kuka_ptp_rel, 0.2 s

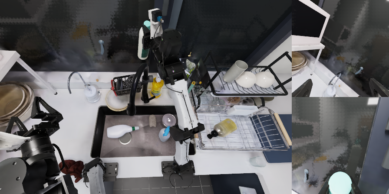R joints 21 118 150 -24 -1 -4, 526 -29 764, 92 37 14, 36 -93 7, 28. L joints 32 41 92 -45 1 -26, 146 315 743, 85 51 10, 42 -80 43, 95. Camera -3 4 1079, 50 -5 -87, -3 -100 4

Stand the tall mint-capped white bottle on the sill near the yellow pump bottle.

R: PTP_REL {A1 -4.49, A2 -1.65, A3 -1.18, A4 -4.50, A5 1.61, A6 -1.55}
R: GRIP(0.0)
